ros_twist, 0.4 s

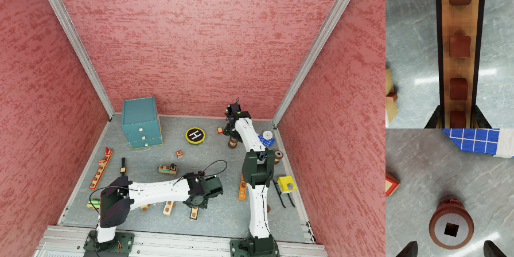R 528 -257 103, 29 -16 -94, -48 -88 0, 70. L 168 -57 81, 16 -4 -99, -16 -99 1, 31. Camera -78 -48 896, 63 3 -77, 6 -100 1

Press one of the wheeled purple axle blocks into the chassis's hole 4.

right_twist: {linear: {x: 0.005, y: -0.002, z: -0.025}, angular: {x: 0.00, y: 0.00, z: 0.00}}
right_gripper: {position: 0.070}
left_twist: {linear: {x: 0.000, y: 0.000, z: 0.000}, angular: {x: 0.00, y: 0.00, z: 0.00}}
left_gripper: {position: 0.000}
